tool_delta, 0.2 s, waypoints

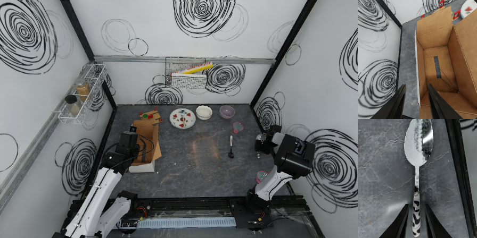R 545 870 469, 9 97 24, 95 0 -32, 31. L -244 672 374, -29 69 66, 93 37 2, 43. Camera 884, 2 77 64, 100 -2 0

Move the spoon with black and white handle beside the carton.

R500500500500500500501 L500500500500500500501
